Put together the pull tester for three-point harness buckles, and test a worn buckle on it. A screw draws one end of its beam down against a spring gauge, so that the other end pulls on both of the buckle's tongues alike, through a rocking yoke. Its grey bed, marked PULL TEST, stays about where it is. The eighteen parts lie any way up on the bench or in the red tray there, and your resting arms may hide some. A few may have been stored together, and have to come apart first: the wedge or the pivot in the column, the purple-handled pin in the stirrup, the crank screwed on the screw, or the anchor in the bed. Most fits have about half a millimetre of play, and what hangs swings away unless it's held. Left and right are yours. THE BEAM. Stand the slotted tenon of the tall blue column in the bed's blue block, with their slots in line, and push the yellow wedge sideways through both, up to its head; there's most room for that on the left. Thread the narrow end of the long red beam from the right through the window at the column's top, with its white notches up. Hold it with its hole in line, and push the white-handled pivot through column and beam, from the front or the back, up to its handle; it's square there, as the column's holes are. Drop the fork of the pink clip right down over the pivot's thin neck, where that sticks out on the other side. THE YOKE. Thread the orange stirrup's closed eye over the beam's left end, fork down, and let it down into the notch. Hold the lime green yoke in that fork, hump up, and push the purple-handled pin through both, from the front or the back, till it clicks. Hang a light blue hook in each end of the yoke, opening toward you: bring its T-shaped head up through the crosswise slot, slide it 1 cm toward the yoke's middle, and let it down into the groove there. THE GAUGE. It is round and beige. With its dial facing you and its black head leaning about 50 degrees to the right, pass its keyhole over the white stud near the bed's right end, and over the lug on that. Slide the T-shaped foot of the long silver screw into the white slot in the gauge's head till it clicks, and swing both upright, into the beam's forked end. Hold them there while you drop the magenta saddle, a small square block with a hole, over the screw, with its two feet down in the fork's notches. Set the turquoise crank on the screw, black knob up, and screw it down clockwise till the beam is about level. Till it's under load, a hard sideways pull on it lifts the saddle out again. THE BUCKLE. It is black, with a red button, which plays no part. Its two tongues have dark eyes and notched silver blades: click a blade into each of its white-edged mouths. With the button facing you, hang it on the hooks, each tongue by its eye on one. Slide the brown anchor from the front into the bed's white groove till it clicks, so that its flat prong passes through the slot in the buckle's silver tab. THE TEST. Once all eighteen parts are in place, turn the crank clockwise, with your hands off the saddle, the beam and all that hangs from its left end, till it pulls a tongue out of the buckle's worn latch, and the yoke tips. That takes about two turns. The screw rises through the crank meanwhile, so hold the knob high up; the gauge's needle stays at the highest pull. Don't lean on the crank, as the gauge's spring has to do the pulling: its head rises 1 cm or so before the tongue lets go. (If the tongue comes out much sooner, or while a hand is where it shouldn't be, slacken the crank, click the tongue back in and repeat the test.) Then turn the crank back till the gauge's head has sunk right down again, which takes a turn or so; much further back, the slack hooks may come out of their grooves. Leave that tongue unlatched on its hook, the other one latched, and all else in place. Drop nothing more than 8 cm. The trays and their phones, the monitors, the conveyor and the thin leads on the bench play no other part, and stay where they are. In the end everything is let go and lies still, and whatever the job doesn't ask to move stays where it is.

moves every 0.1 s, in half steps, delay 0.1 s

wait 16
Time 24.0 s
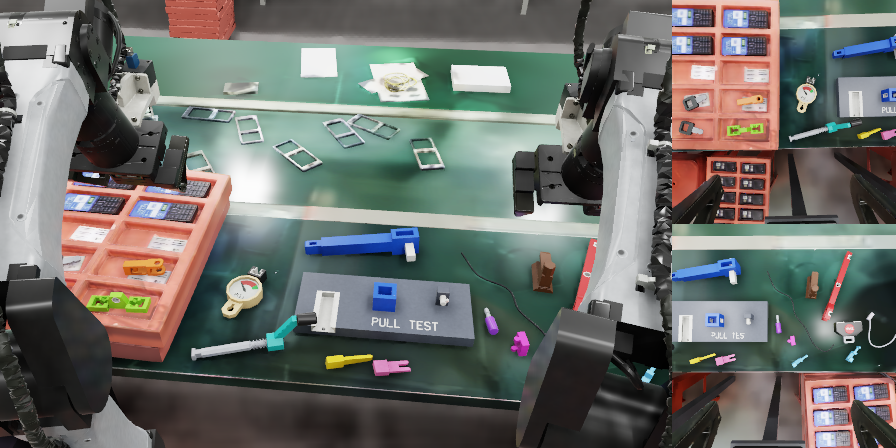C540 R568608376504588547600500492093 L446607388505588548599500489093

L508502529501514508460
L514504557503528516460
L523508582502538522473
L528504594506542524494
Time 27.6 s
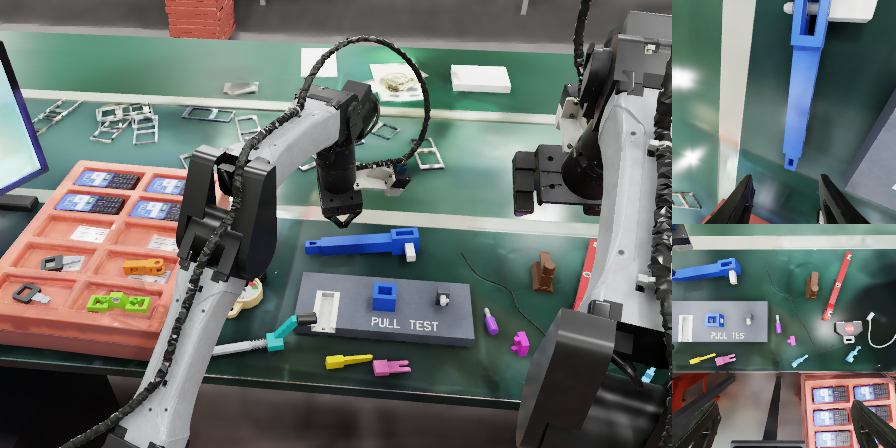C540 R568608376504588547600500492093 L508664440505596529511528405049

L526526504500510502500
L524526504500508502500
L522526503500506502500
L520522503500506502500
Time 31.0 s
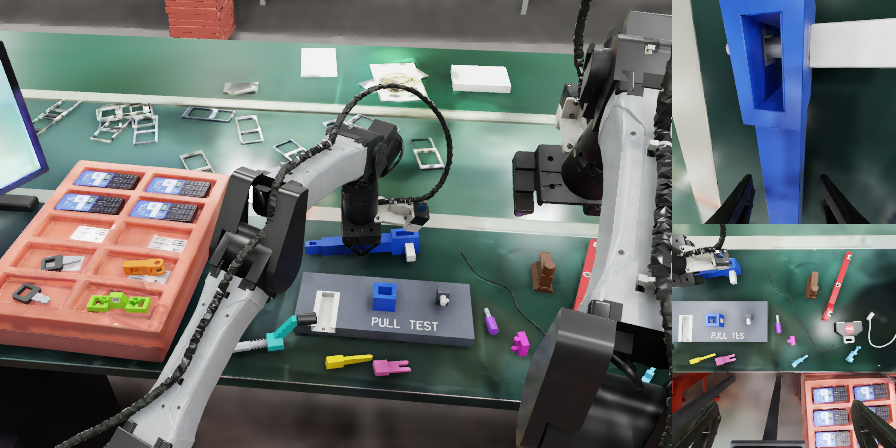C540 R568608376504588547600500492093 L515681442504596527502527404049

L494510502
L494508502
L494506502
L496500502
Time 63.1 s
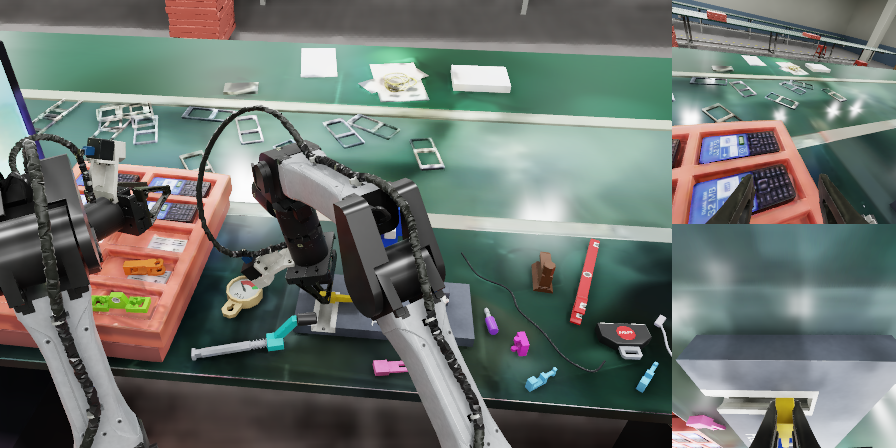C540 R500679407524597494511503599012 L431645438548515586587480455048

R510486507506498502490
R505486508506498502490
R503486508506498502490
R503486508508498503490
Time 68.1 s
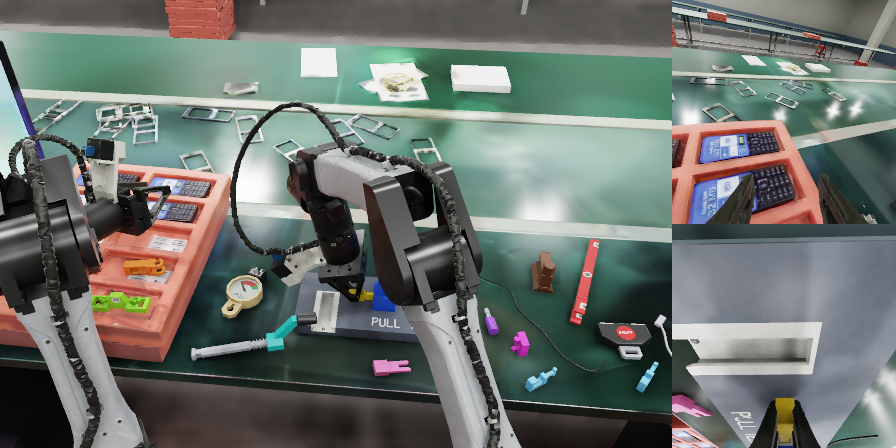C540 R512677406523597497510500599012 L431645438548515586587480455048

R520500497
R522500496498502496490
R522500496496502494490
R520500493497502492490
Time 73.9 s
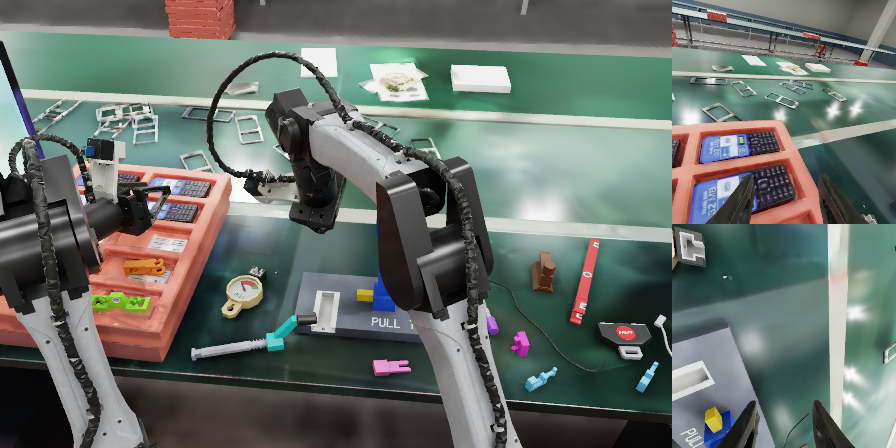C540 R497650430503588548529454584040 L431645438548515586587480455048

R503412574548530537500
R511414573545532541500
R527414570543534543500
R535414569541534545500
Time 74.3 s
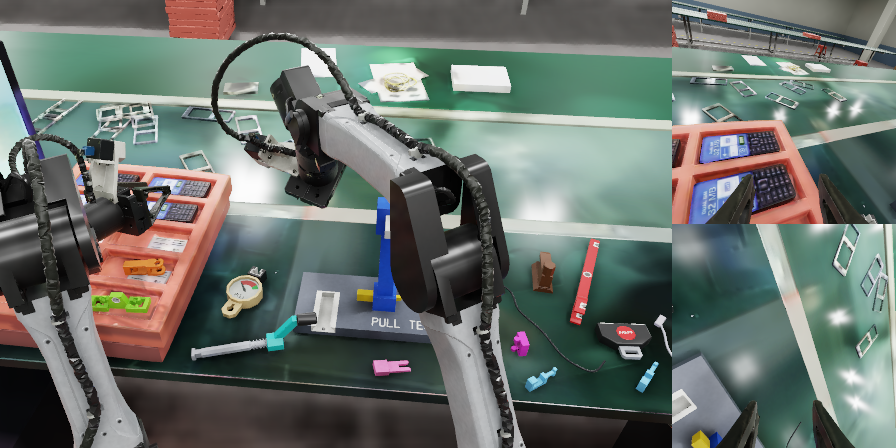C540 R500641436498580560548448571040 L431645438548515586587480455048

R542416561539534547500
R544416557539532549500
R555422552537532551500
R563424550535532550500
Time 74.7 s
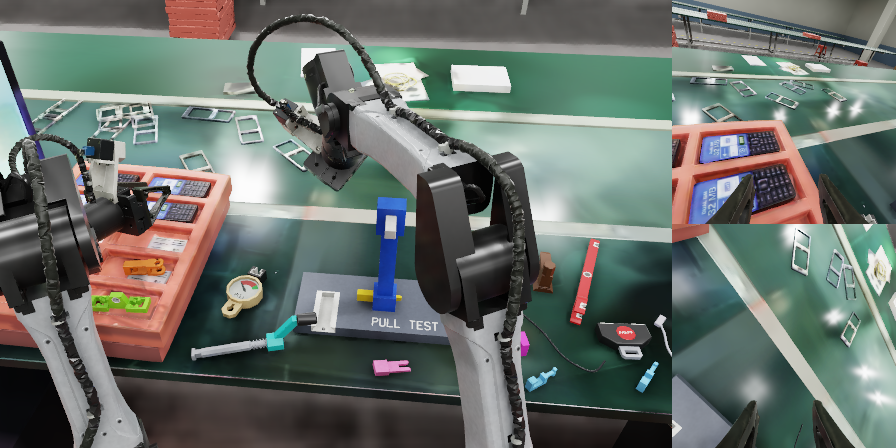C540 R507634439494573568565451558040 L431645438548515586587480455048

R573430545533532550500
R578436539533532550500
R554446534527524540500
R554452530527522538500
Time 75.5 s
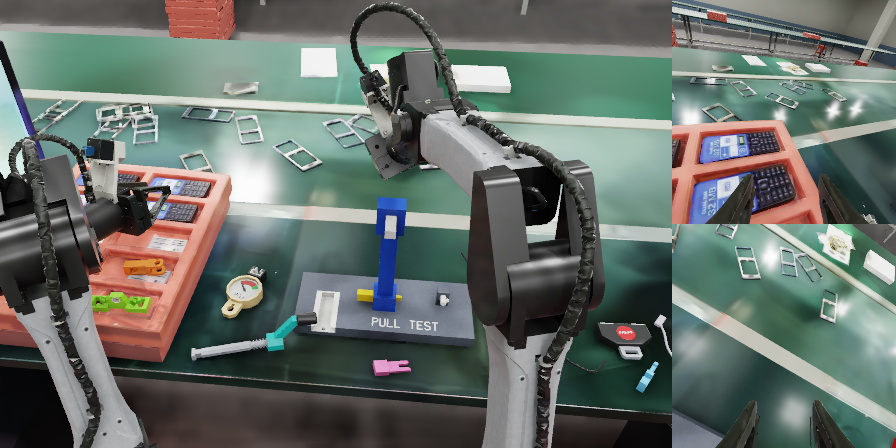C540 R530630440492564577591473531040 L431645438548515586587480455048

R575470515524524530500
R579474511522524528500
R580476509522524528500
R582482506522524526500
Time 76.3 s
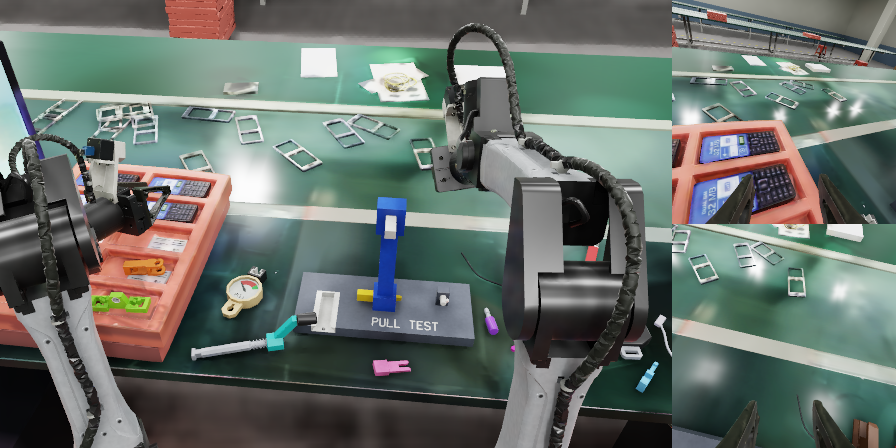C540 R552637434497562578599492509040 L431645438548515586587480455048

R564486504519518513500
R566486504519520511500
R564490500519520509500
R573500493517522511500
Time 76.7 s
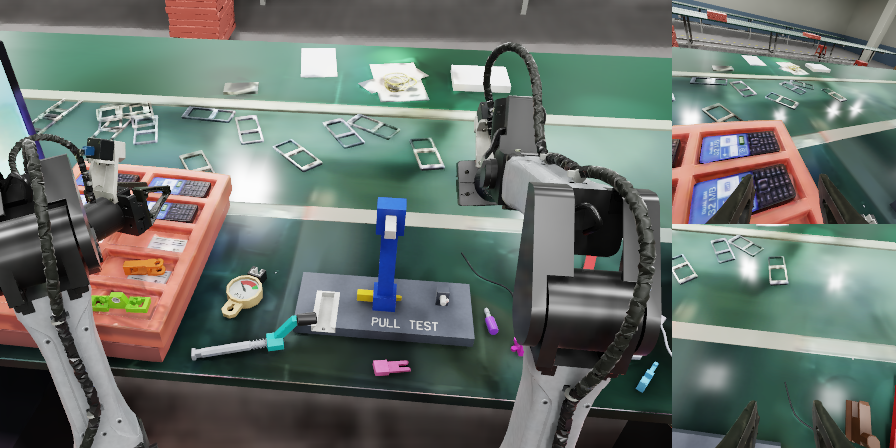C540 R562641430502563578600498499040 L431645438548515586587480455048

R562492500518518507500
R564494500516518507500
R562498498516518505500
R571508489514520505500
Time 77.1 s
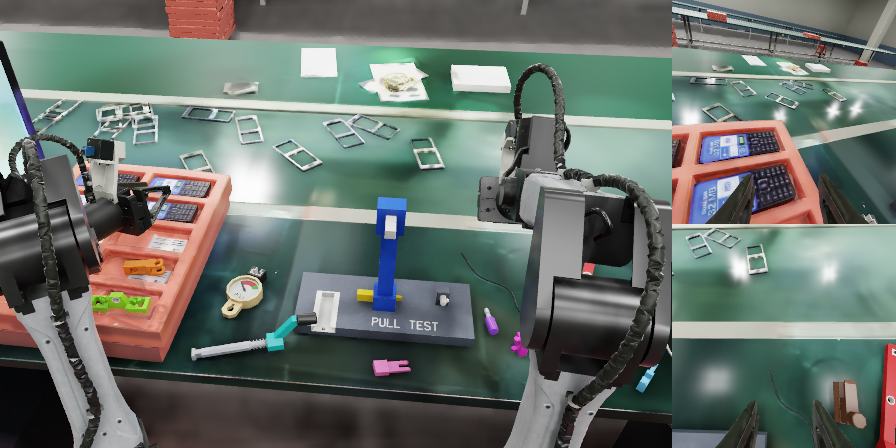C540 R570647425506564576599503490040 L431645438548515586587480455048

R560500496516518503500
R560502496514518501500
R561502494514518501500
R571512487512520499500
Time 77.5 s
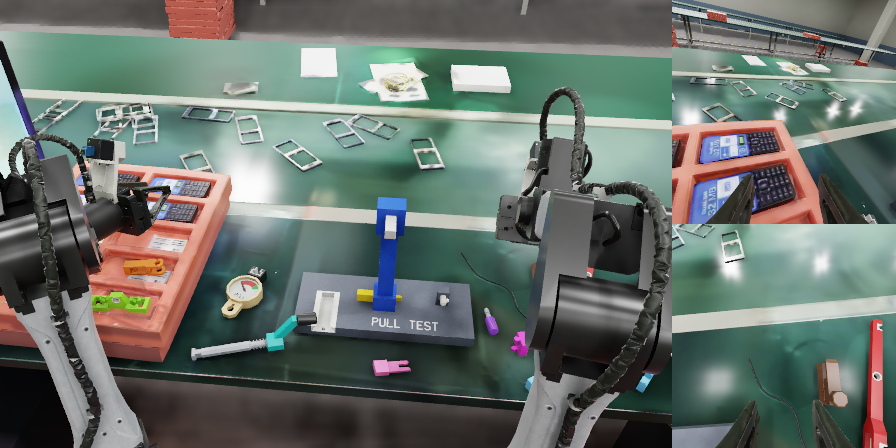C540 R577652421510566574598505483040 L431645438548515586587480455048

R561504492514518499500
R559506492512518497500
R561508492512518495500
R571520483509522493500
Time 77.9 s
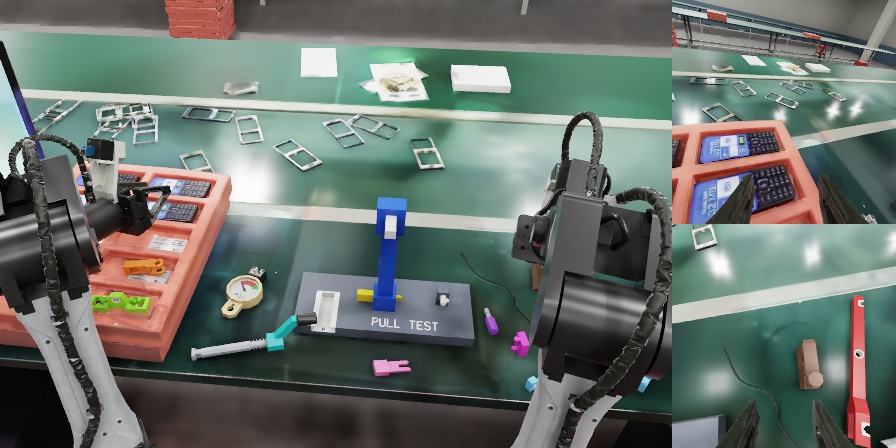C540 R583658415514569571597506475040 L431645438548515586587480455048

R563510490509520493500
R563516488507518490500
R563522488505518490500
R565534480501520490500
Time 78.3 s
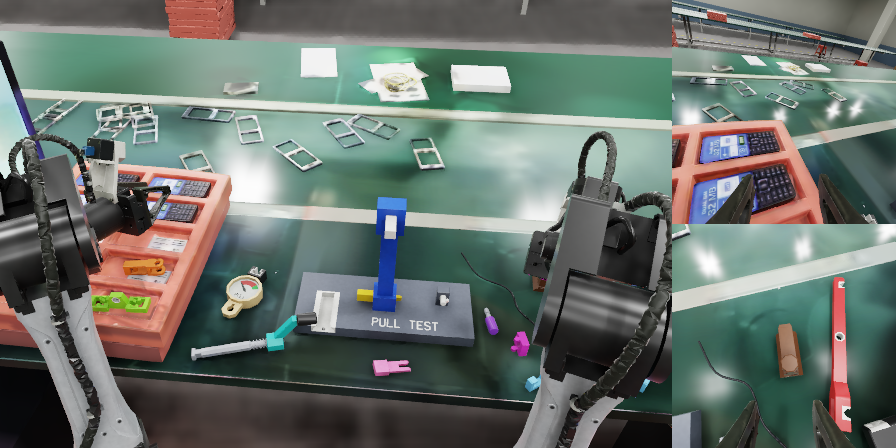C540 R589663410519570569595506468040 L431645438548515586587480455048

R565534484501520490500
R555532490501516490500
R545528493501512490500
R542524495501510492500
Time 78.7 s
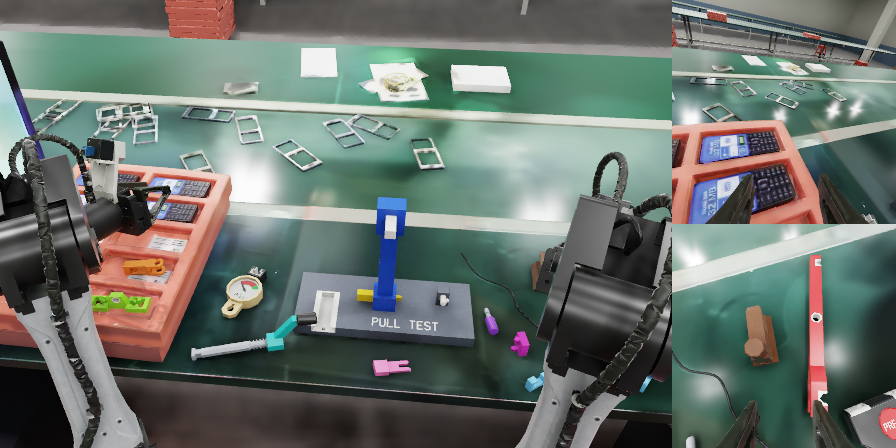C540 R594669405523573564592504462040 L431645438548515586587480455048

R540520499501510492500
R538518501503510490500
R534518500503508490500
R534518500503508492500
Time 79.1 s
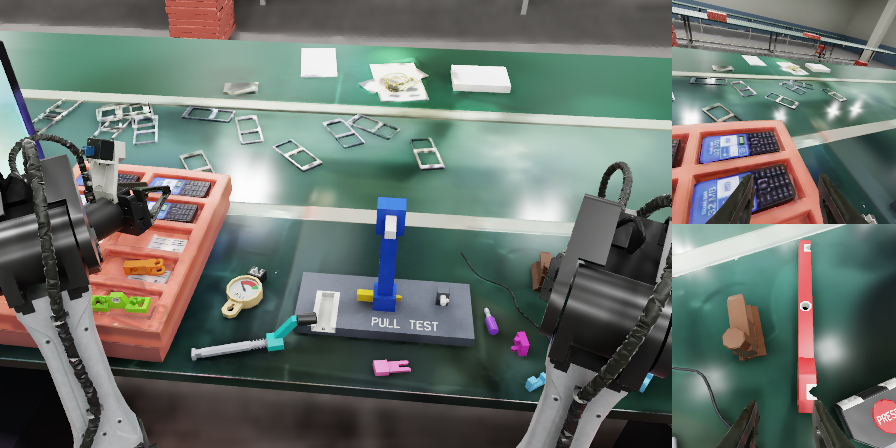C540 R596672403524575562591504460040 L431645438548515586587480455048

R536516500501508492500
R536514502503508492500
R532510504503506490500
R530508506503506490500
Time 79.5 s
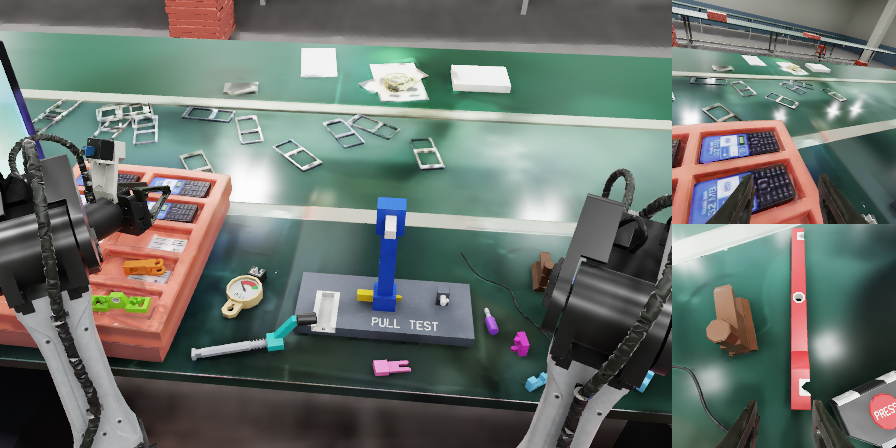C540 R597674402525576560591503458040 L431645438548515586587480455048

R528506508505506490500
R527504510505504490500
R527504510505504490500
R525504510505504490500
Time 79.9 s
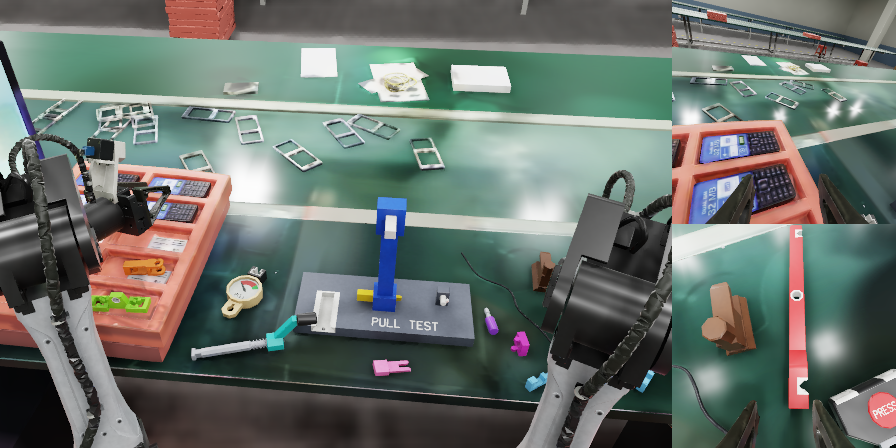C540 R598674402525576560591503458040 L431645438548515586587480455048

R523500510505504492500
R517494509504504494500
R511492509504502496500
R506494506
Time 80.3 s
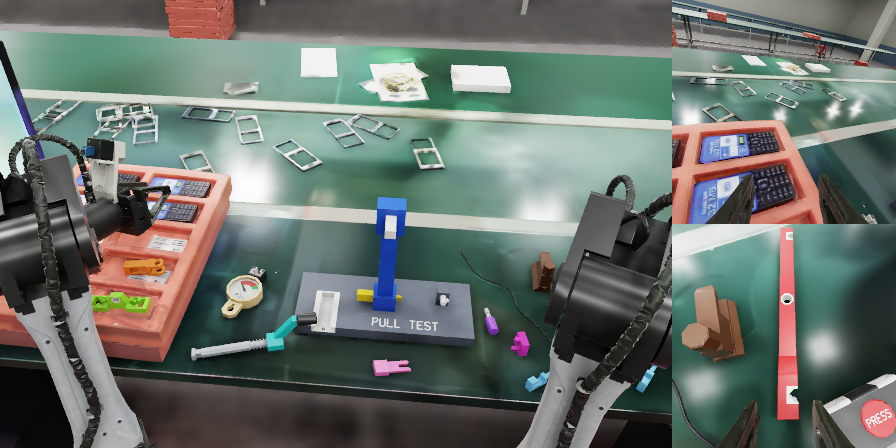C540 R600675402529575560590501456040 L431645438548515586587480455048

R502496504
R502498502
hold
hold
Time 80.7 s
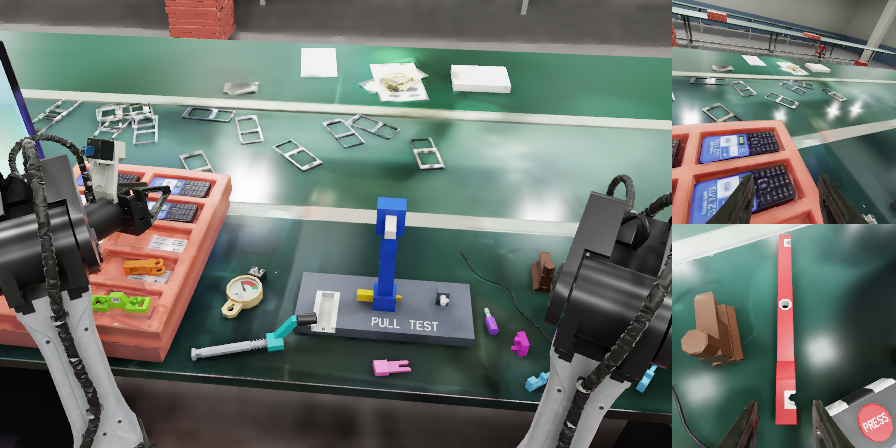C540 R601675403529574561590500456040 L431645438548515586587480455048

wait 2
R505502514502500498500
R510508527506500498500
R512518531504500498500
R508522527502500500500
R505516520500500500500
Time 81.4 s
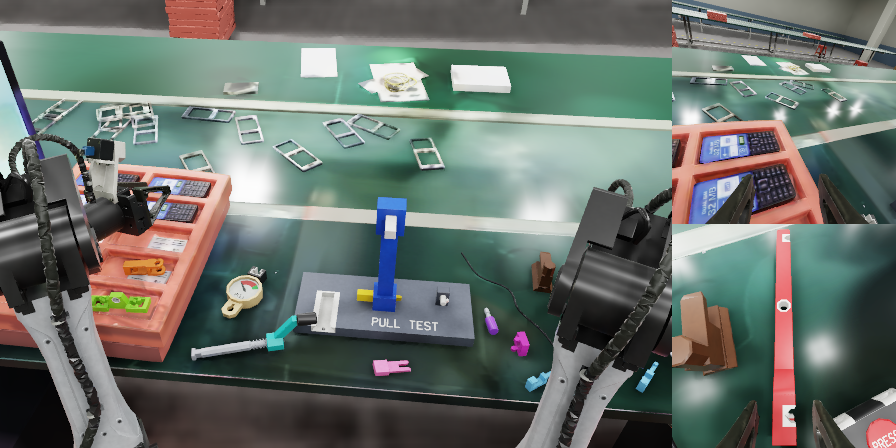C540 R602679405529575560590500456040 L431645438548515586587480455048

R505506520
R506500522504500498500
R508498523506500498500
R505504518
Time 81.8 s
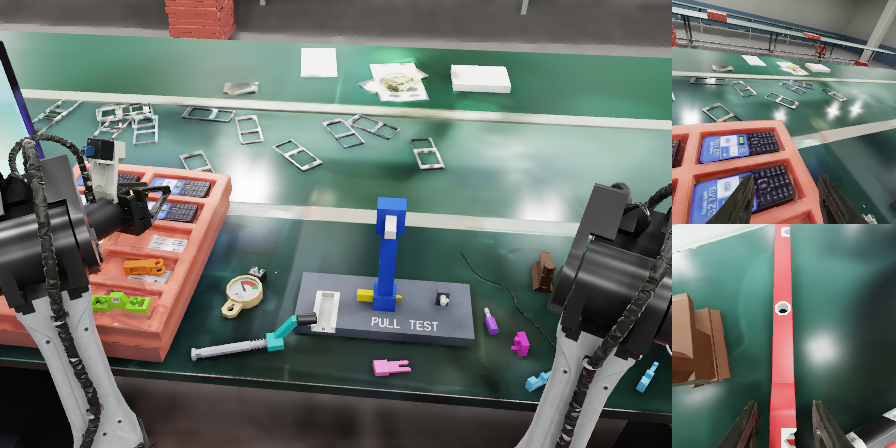C540 R604681408529574560590500456040 L431645438548515586587480455048

R501508514
R499510514502500500500
R499504512
R501498510
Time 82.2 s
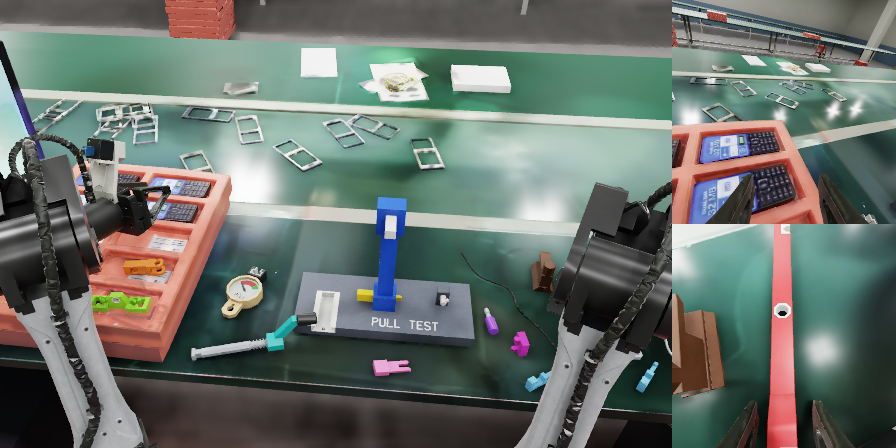C540 R604683408529575560590500456040 L431645438548515586587480455048

R499496508
R499496508
R498496506
R498496506
R498496506
R498498506
R498498504
R496500502
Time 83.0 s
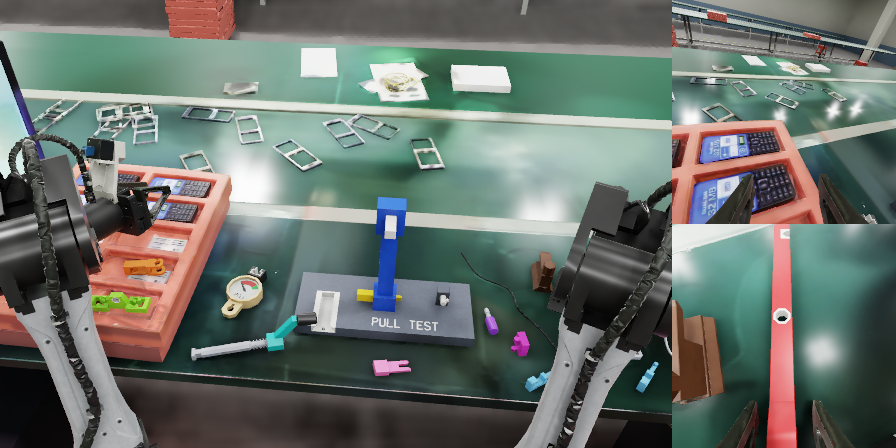C540 R604682409529574561590500456040 L431645438548515586587480455048

R496500502
hold
hold
hold
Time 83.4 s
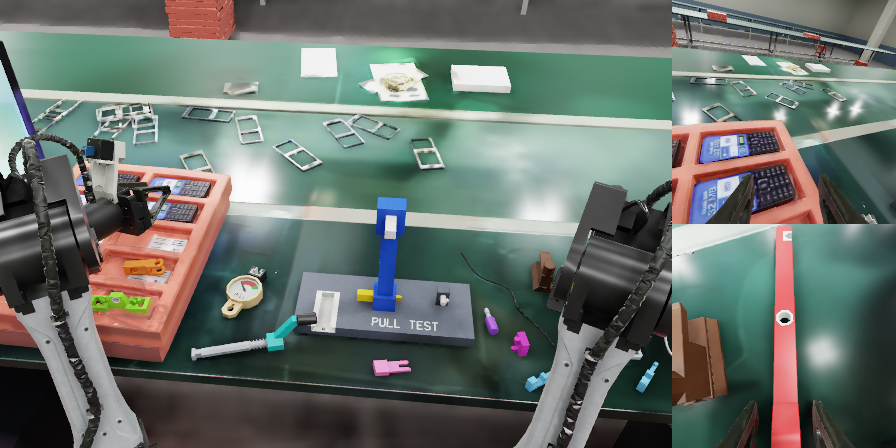C540 R604682409529574561590501456040 L431645438548515586587480455048

hold
R500502498498500500460
R500502498498500500460
R500500498498498500482
R500500500498498500485
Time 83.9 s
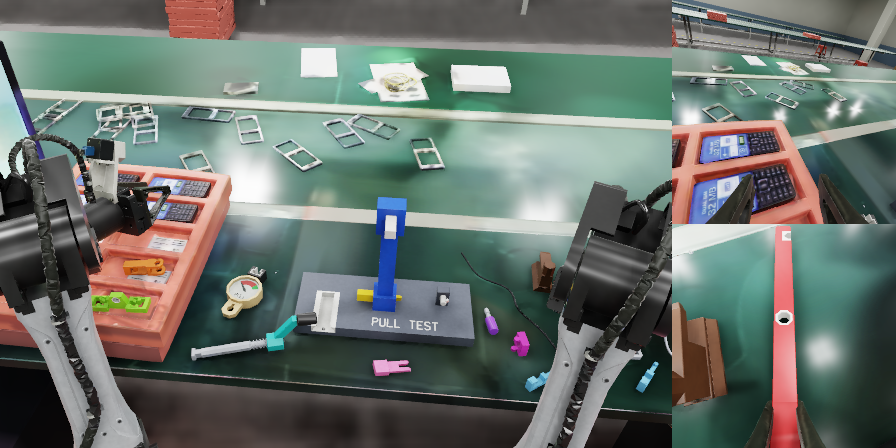C540 R604682409529574561590501456016 L431645438548515586587480455048

R500502500498498500485
R500502498500500500485
hold
hold
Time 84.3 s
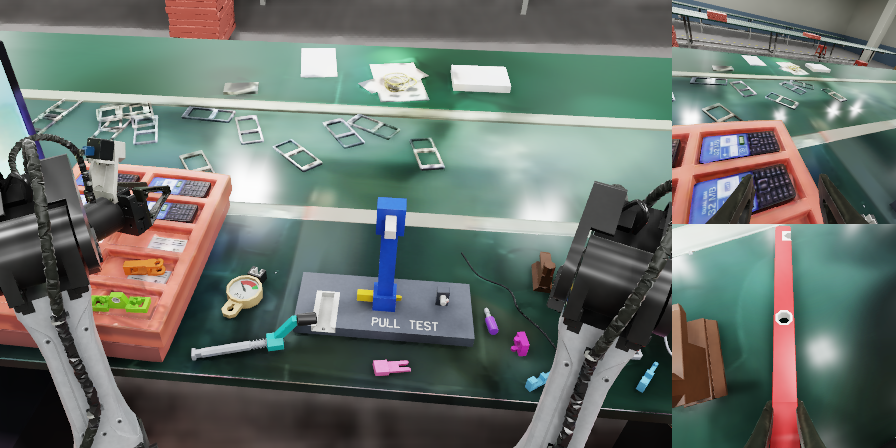C540 R604682410529574561590501456016 L431645438548515586587480455048

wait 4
R498494498 L519502493493494489489
R498486498 L539502485486490477489
R495478488496500504490 L564498472480486469493
R490470477492500505490 L580484469482486467500
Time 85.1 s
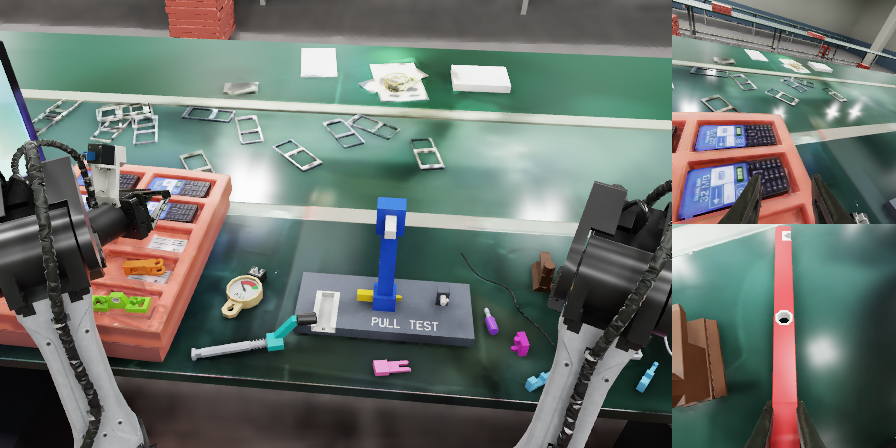C540 R604682409529574561590501456016 L435648435546518587586469460037

R490470477492500505490 L558478480490488475500
R495458484496500502490 L553476482496488478500
R500448494502500498490 L556482480496488478500
R504440500506500496490 L564486472494490478500
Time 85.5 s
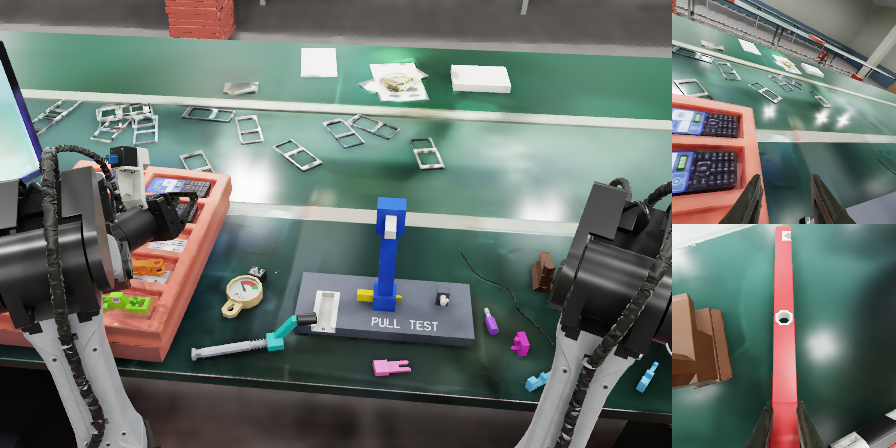C540 R602679406528577557590501456016 L448646429545519587583455467037

R505438508511488491490 L574478471498492478500
R503440516513478487490 L572472471499490478500
R501446518515472487490 L564478472499490478500
R499446518517466485490 L564478470500490476500
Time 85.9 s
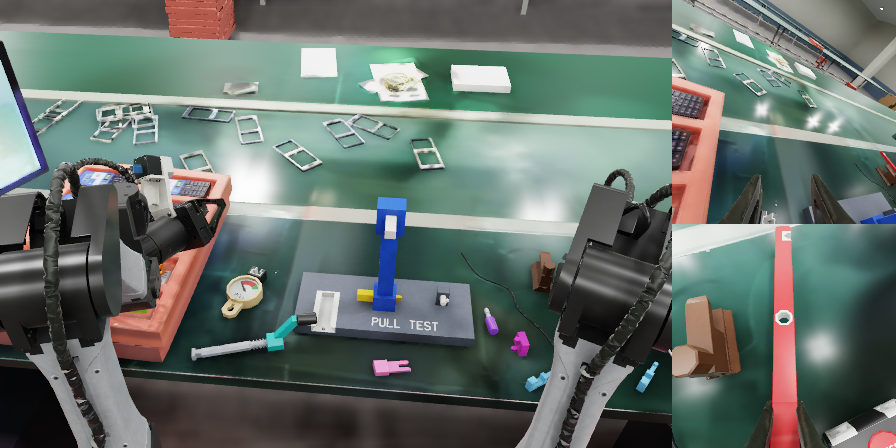C540 R602676407525576560593498464016 L461644424546517587578446469037

R499444520519462485490 L564476470500488474500
R497442520521464483490 L560476470500488474500
R495442518523462482490 L560472468502488472500
R495440514525460482490 L556470466502486468500
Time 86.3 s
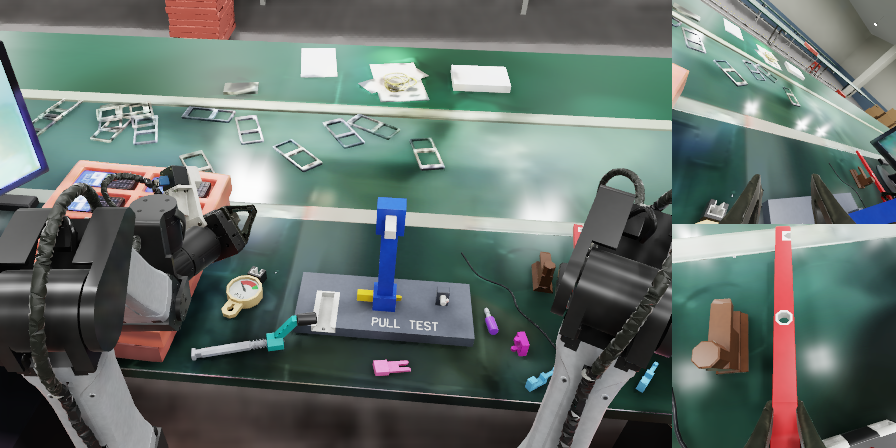C540 R601674408520572566597495477016 L472643418546514588573438472037

R499442512525462482490 L552474467502486470500
R499440512527462480490 L555470464500486466500
R495440514527462480490 L553468463500484464500
R491440513527462480490 L551470461501486462500
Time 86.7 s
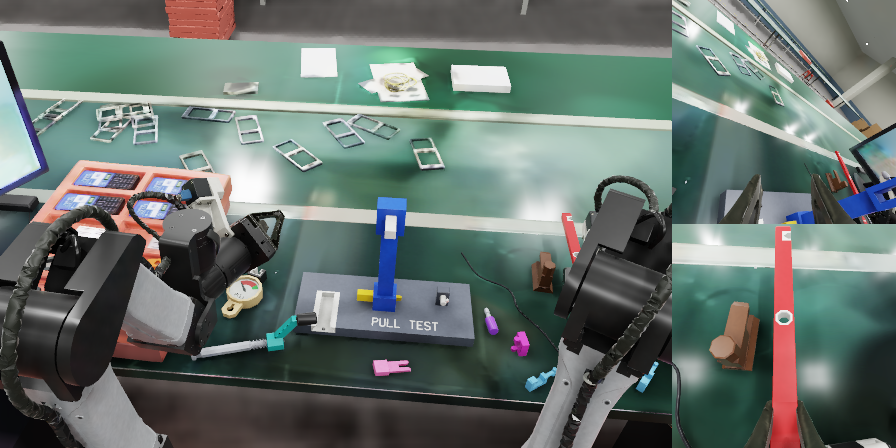C540 R602671408512566574599489494016 L485640410546509588563426475037

R489438513530462478490 L551472461499486460500
R487436511532462478490 L549472461497486458500
R487440509529464480490 L544472465497488462500
R485438509532460476490 L543472463495488458500
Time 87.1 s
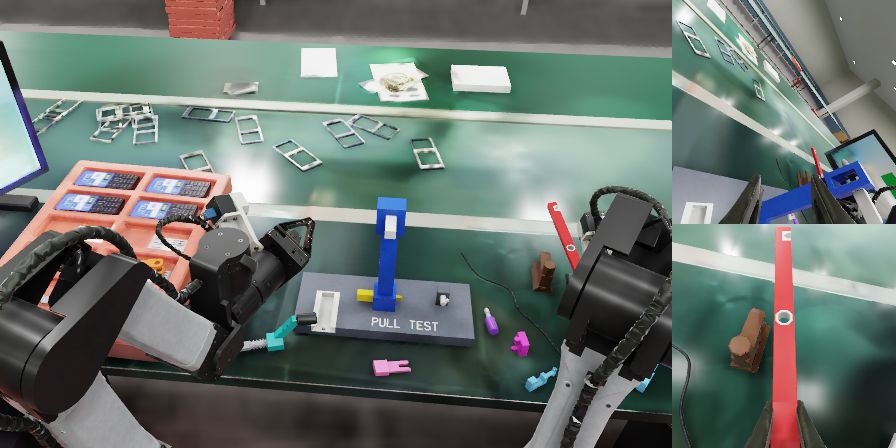C540 R601669408506560580598482506016 L496638404546505589551417478037

R483436507536456474490 L543476463491486453500
R478436504538454471490 L545480463485484449500
R476436502540452471490 L545482463484484447500
R470436502540452469490 L534484472479480448500
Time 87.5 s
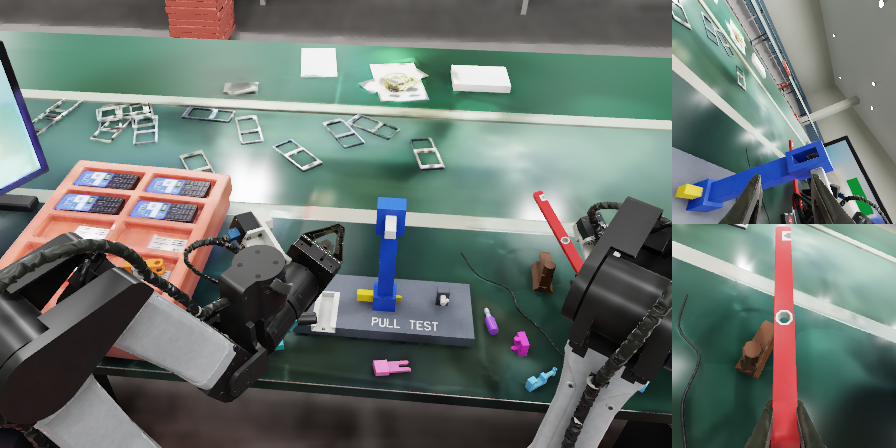C540 R600665408497549587593470520016 L506636396545501589533407484037

R468436500542452469490 L531484480479476448500
R466442498542452469490 L533486488479476450500
R464444496540454469490 L535496490477478454500
R464448494540454469490 L541506487480486467500
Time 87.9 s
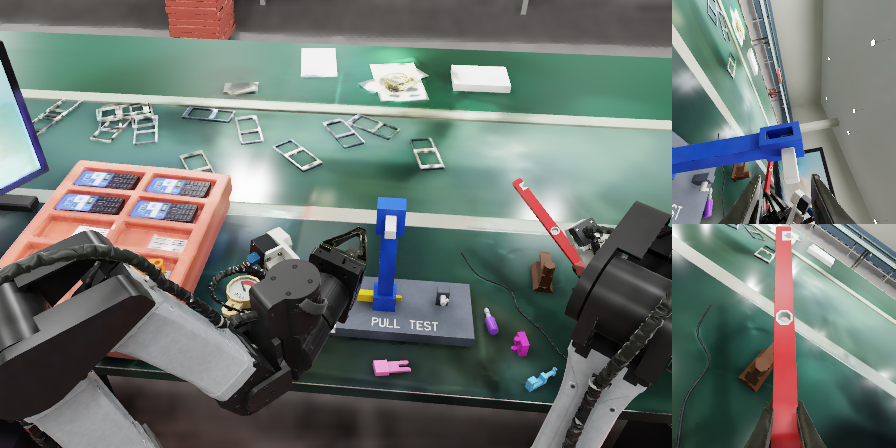C540 R597658408486535592583453531016 L513632391539498592510401494037

R463456489538456469490 L549508483484494477500
R461460485536458468490 L535508490489496489500
R461462483536458468490 L518508497492496495500
R461460483536460468490 L506510502496496500500
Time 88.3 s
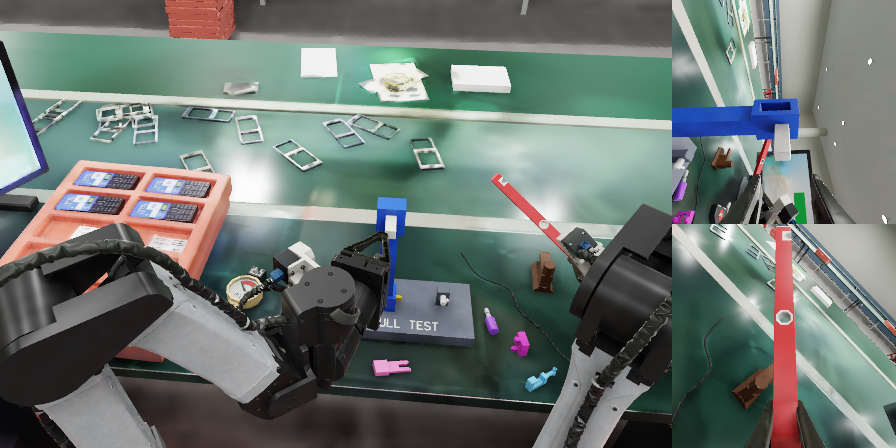C540 R593653407472522593566433535016 L519632388537499593500400499037

R461460483536460468490 L504510504
R461462479536462466490 L506510502
R461462479536464466490 L508510503
R463464477536466466490 L508508503
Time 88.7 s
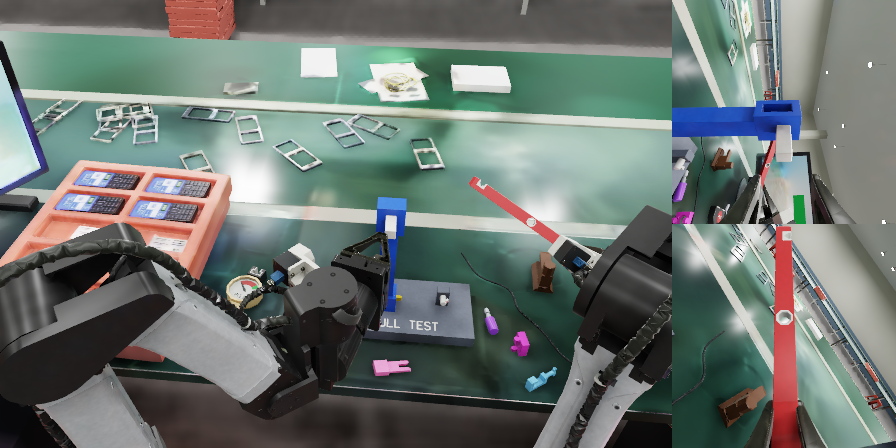C540 R589648406462513591550420532016 L519633389536500593501400500037

R463466477534466466490 L504502502
R463466479534468466490
R463464479533468464490
R465464480533470464490
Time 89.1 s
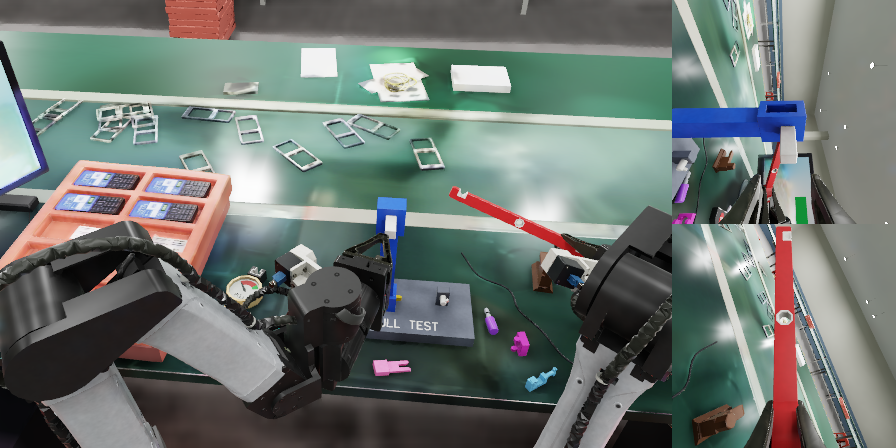C540 R584643404450505586528407522016 L519633389536501593501400500037

R467464482533472464490
R469456484537474462490
R471452484537476460490
R475452488532480466490
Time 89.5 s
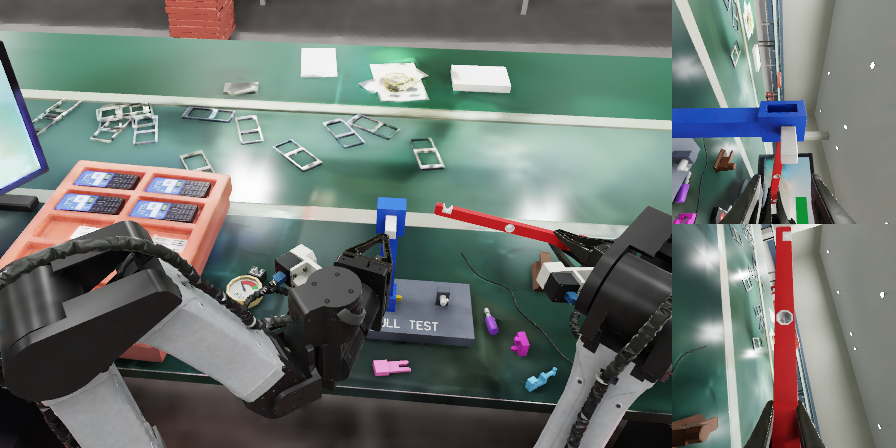C540 R581640402443502582512401510016 L519633389536501593501400501037

R476454492526482474490
R476460498517488481490
R476468500511494489490
R474474500507496492490
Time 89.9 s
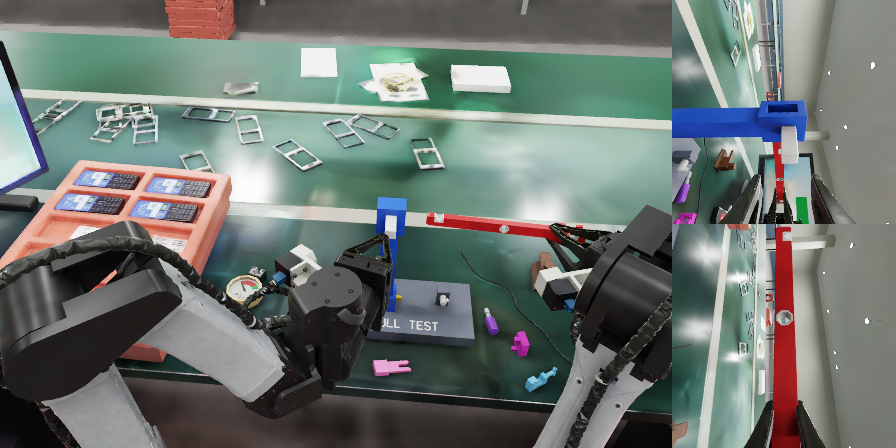C540 R578636402438500579501400501016 L519633389536501593501400501037

R476480500
R480488499
R480492499
R480492497498500504490
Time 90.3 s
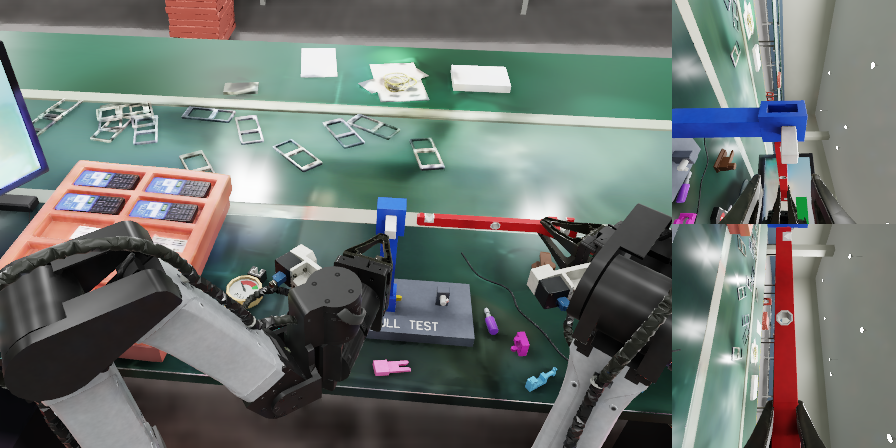C540 R575635402436500577499400499016 L519633389536501593501400501037

R480490497
R484488499
R490486499
R494486500
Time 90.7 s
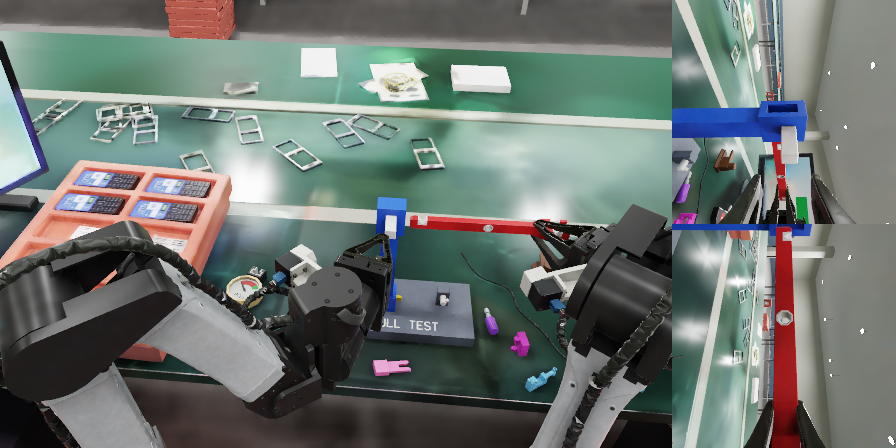C540 R573635402436500577499400499016 L519633389536501593501400501037

R496486498
R496488498
R496490498
R498496500
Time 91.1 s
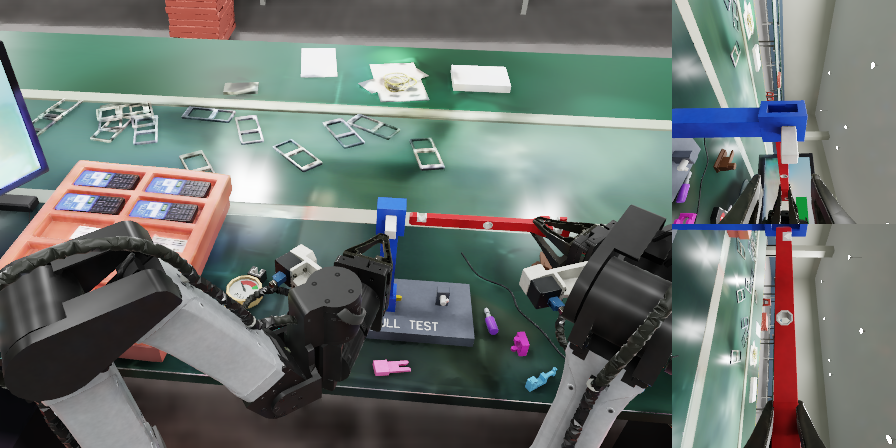C540 R573633402436499577499400498016 L519633389536501593501400501037

hold
hold
hold
hold
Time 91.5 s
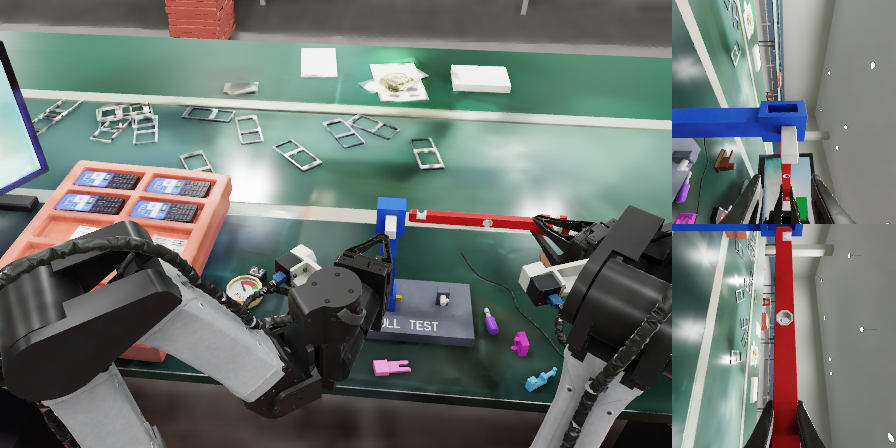C540 R573634402437500577500400499016 L519633389536501593501400501037

hold
hold
hold
L509496513
L516490527500502498500
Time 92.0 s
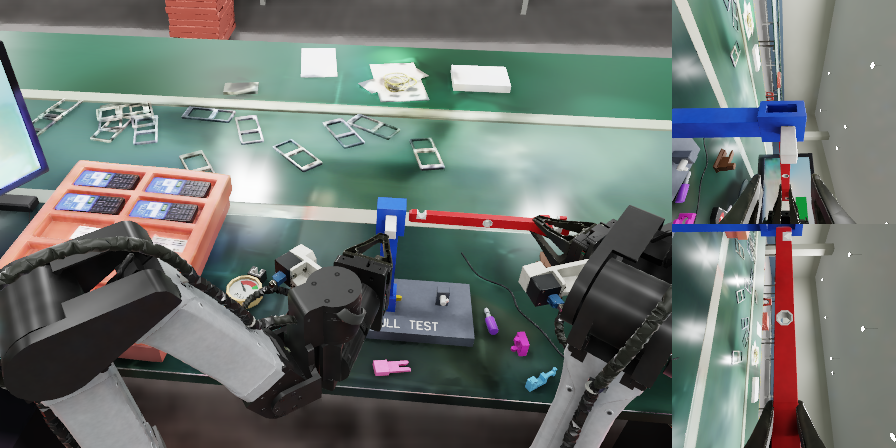C540 R573634402437500577500400500016 L520633389536501593501400500037

L516494525
L510512529498500502500
L506530528496498506500
L506530526496498506500
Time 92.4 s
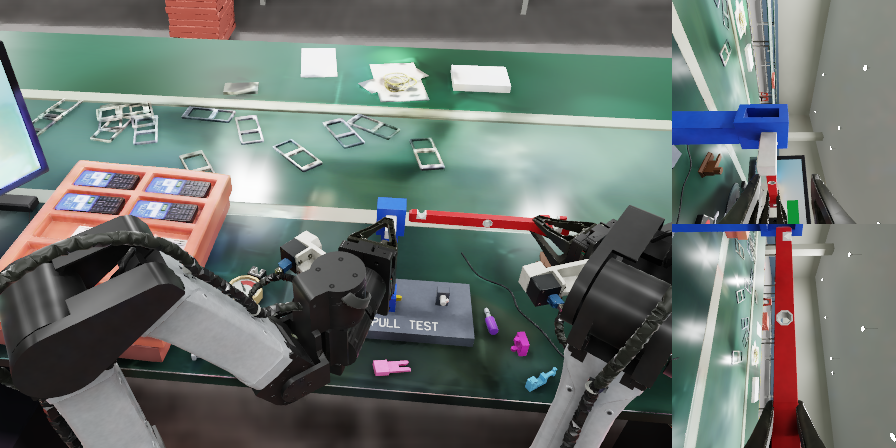C540 R573634402437500577500400500016 L521630393535499594499400499037

L508520525
L513512519498504502500
L511510515
L511514515
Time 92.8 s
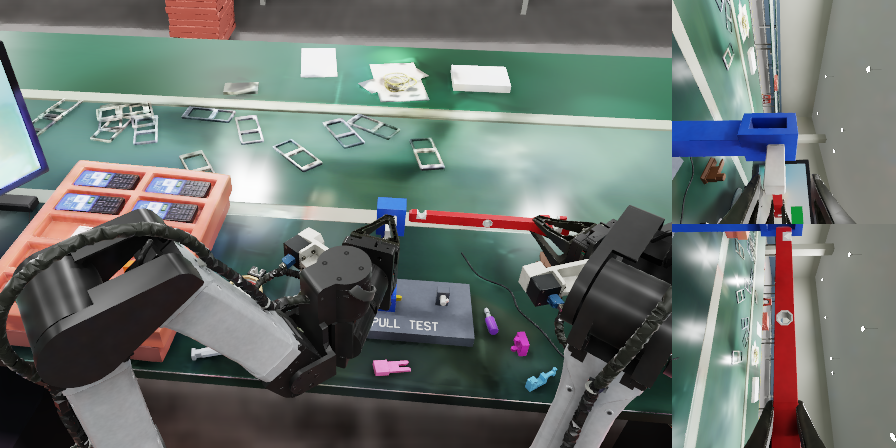C540 R573634402437500577500400500016 L522630396535499594499400499037

L511520517
L509522517
L507522517
L505522518498500504500
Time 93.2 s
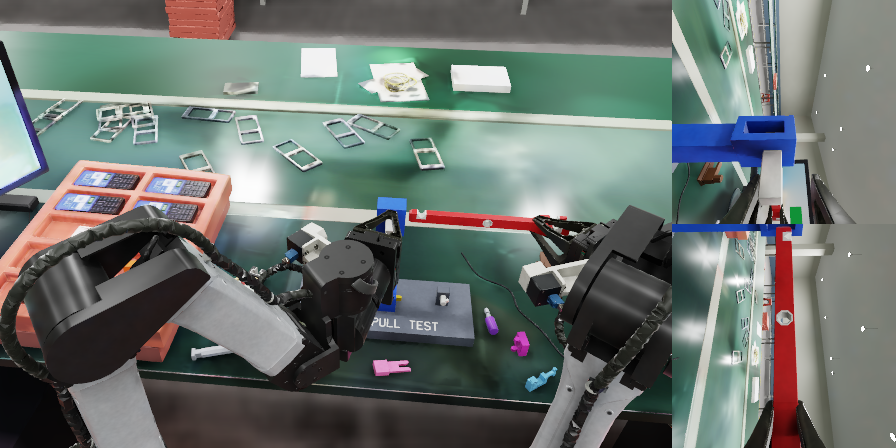C540 R573634402437500577500400500016 L523630398535499594499400499037

L505522516
L505520512
L504514506
L504512506
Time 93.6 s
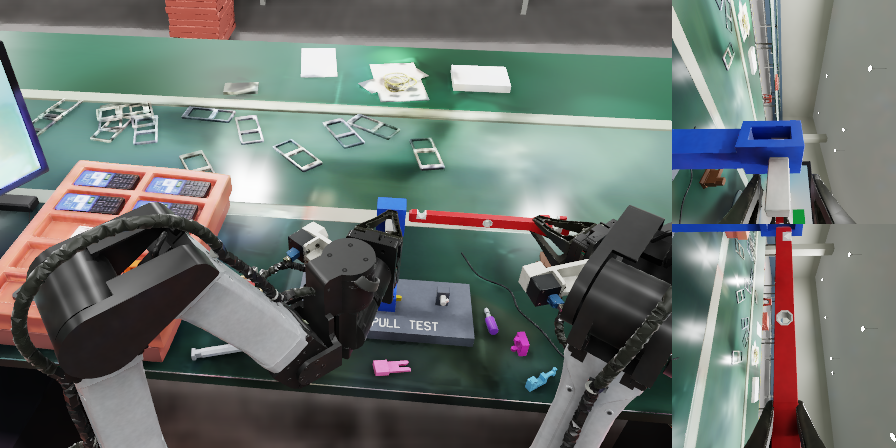C540 R573634402437500577500400500016 L523631399535500594500400500037

L504512506
L502510504
L502506502
hold
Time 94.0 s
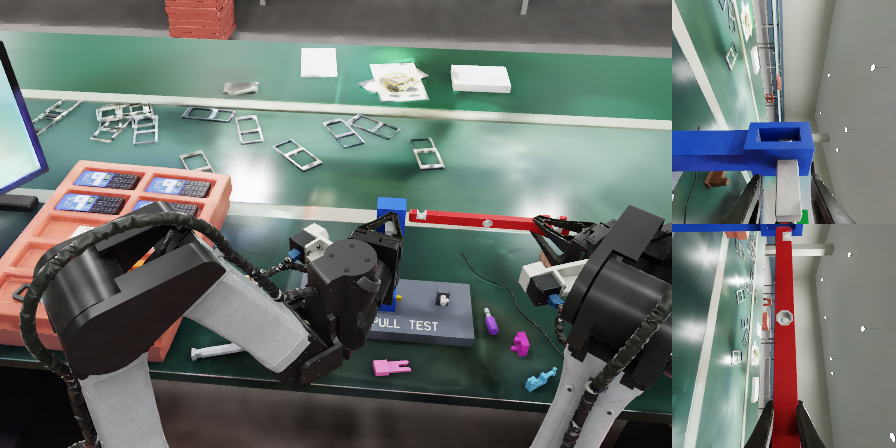C540 R573634402437500577500400500016 L523633400535501594501400500037

hold
hold
L498500500500500500463
L498500500498500500463
